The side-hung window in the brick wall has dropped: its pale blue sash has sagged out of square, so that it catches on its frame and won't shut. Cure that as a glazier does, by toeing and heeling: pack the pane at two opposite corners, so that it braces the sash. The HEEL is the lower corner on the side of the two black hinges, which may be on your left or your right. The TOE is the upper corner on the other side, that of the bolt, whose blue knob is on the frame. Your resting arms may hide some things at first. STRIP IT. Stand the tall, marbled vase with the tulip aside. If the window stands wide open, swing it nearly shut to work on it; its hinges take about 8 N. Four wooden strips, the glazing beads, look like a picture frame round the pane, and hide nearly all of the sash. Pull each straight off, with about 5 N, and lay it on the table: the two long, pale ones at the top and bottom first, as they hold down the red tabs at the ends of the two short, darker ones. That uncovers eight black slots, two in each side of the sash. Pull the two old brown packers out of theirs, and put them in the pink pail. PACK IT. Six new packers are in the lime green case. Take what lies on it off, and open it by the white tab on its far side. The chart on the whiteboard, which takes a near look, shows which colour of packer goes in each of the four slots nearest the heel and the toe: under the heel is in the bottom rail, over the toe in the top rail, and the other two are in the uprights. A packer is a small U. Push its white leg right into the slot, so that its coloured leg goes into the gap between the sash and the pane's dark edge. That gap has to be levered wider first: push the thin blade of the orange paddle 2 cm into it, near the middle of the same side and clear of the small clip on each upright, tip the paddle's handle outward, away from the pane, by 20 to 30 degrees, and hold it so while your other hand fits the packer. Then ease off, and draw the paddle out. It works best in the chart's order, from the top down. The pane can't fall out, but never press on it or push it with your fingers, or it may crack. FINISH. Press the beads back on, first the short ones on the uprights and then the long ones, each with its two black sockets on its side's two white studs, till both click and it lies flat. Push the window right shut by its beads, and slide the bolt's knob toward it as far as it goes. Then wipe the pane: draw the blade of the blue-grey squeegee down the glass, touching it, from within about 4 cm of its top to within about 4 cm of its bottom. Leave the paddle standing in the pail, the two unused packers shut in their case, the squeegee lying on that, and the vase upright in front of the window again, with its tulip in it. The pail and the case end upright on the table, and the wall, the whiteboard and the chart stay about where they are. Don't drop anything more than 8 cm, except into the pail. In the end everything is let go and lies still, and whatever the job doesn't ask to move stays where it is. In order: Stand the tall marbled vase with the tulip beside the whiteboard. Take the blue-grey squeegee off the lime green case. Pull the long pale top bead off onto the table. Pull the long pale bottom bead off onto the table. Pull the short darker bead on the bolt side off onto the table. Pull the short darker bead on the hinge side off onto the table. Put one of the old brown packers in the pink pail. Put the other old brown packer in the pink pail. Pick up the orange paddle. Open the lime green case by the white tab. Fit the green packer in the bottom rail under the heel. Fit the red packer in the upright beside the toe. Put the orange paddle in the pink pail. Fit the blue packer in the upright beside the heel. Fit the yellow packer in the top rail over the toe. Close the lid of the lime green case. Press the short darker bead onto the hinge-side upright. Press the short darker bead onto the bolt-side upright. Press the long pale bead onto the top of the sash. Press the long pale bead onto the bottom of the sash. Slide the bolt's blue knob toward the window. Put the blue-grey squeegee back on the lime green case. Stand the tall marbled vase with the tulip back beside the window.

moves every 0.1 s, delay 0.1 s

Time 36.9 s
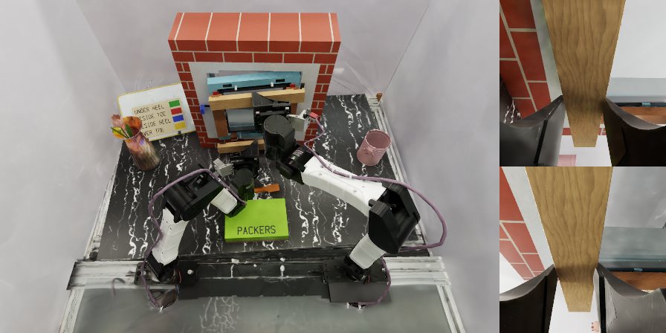C559 R507650398496502600506600498039 L502708397495499600495400498039

R500496500
R500496500
R500497500 L500502500
R500497500
R500498500
hold
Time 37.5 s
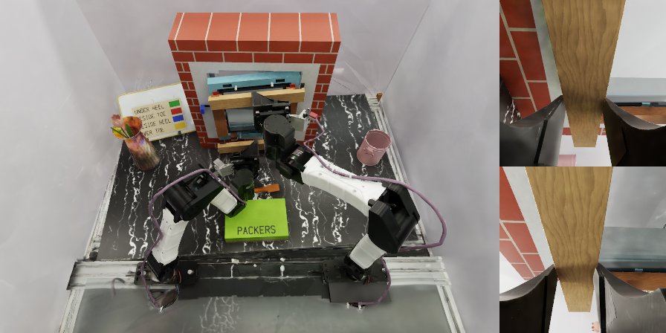C559 R507650398496502600506600498039 L502708397495499600495400498039

hold
hold
hold
R505503489499498499490 L498500490497502502490
R510506478497497497490 L497498479496503504490
R521513474492492492490 L492492476492508508490
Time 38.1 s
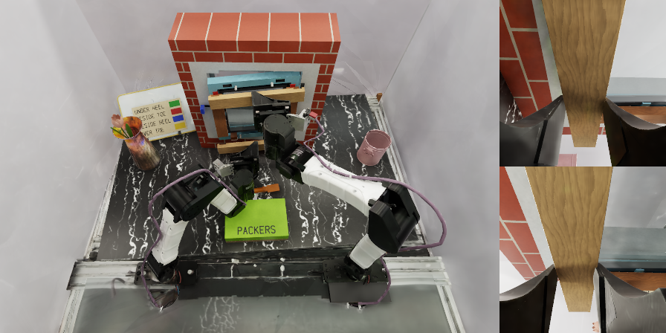C559 R507650398496502600506600498039 L501708396495500600496400500039

R532519473488488488490 L490484480489511511490
R538525476484485484490 L486484487486514514490
R541536481482483481490 L485489490483516517490
R536549481478481478490 L484503490480518521490
R531557479476479477490 L485515487477519524490
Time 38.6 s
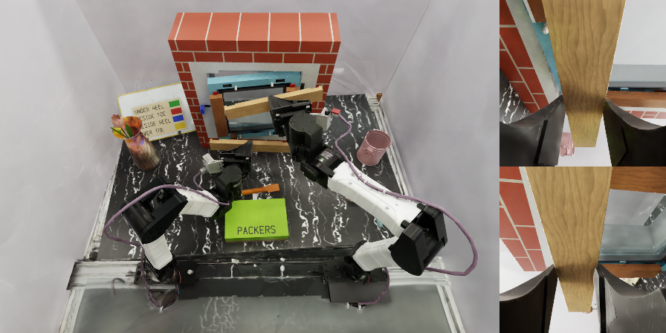C559 R520648391486511598516598491039 L496695388506507600503400507039

R526559476475478477490 L486522484476521526490
R525557473476478478490 L486524483476521526490
R523554471476477479490 L486521484477521525490
R521550470477477481490 L487515484478521524490
R520545470478477482490 L487513483479522523490
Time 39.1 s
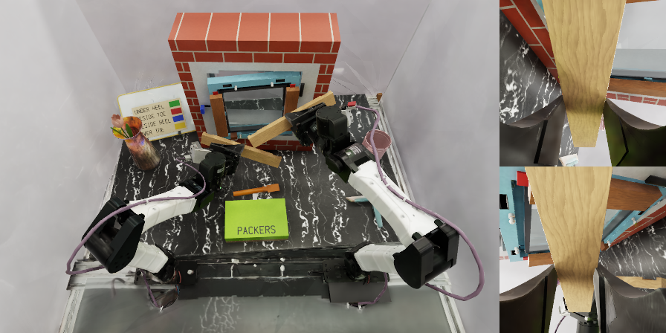C559 R534666386474543587546584472039 L488695384522534591531409527039

R518539470480478483490 L485513482479522522490
R516539471480478483490 L483515480479522521490
R515543472479478483490 L482515479480522521490
R515547472478479483490 L482515478480522520490
R515547471478479483490 L482514477481522520490
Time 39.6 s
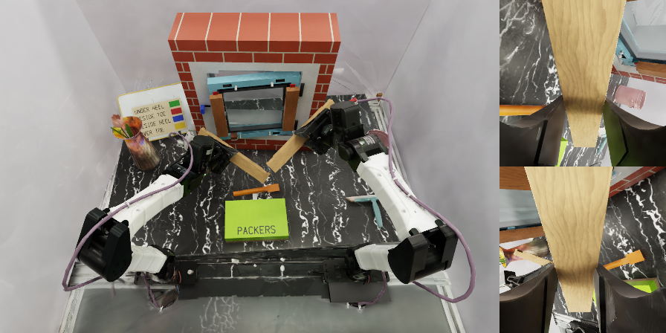C559 R541676380468563571565569469039 L482697380528556578553423536039

R514545470479480483490 L481514478481522519490
R514543471479480483490 L481519478480522519490
R513544471479481483490 L479524478479521520490
R513545471479482484490 L479526478478521520490
R512546470479482484490 L478526477479521519490
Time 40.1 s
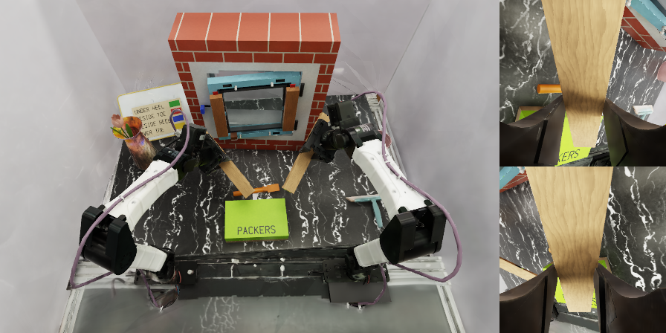C559 R546692375471582549584546472039 L476700374529575559575444535039

R511545470479482484490 L477525478479521518490
R507545471479483483490 L476527477479521518490
R506545471479483483490 L476528478479521517490
R503546470479483482490 L476530478479520517490
R503546470479483482490 L475532477479520517490
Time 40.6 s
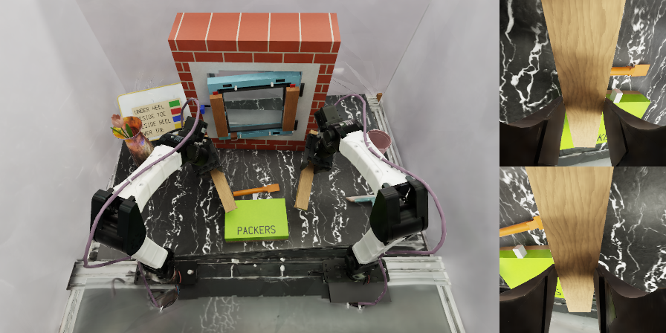C559 R548710368482596522596522485039 L468709368520592533592470526039

R504545471480485482490 L474533478479520517490
R505544472481486483490 L473533479480519517490
R506541476485490486490 L473532482481518516490
R508539479488493489490 L473532483483516516490
R509538482491497493490 L477533487486513513490
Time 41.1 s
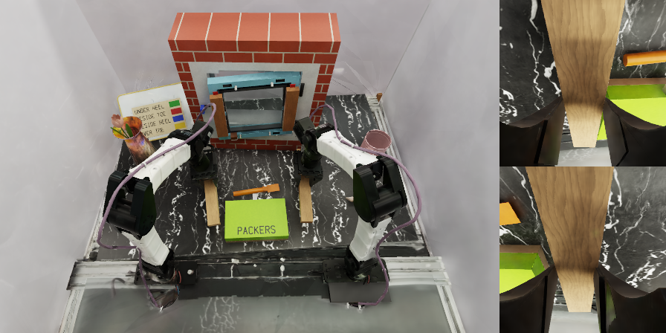C559 R547725363495600505600505499039 L463720362510599512599489511039

R509537483493499495490 L482532491490509510490
R508530483493500496490 L486526492492506507490
R507523484494500497490 L489526493494504505490
R506517485495500497490 L492524495495503503490
R507515483494500497490 L493524496496502502490
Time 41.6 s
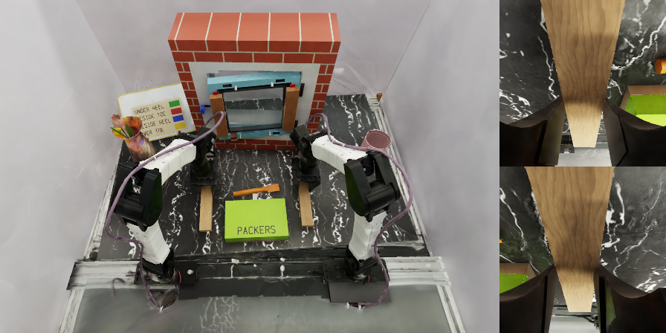C559 R547734363497600504600502501039 L459729360502600505600498503039

R508514482493500497490 L494522496495501502490
R508515481493500497490 L494520496495501502490
R508516480492500497490 L494518497495501502490
R508516479492501496490 L493517495495501502490
R508514479492501496490 L493517495495501502490
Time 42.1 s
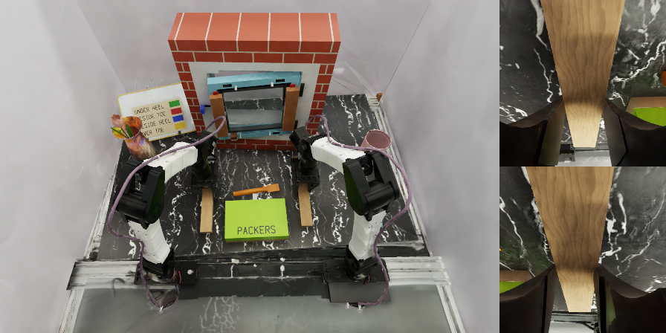C559 R547736364497600505600503502039 L459733361502600505600498503039

R508511479492501497490 L493518494495501502490
R508509479492501497490 L493516494495501502490
R508509479492501497517 L493514494495501502490
R508509479492501497517 L493510494495501502490
R507508480493501497517 L493509494495501502490
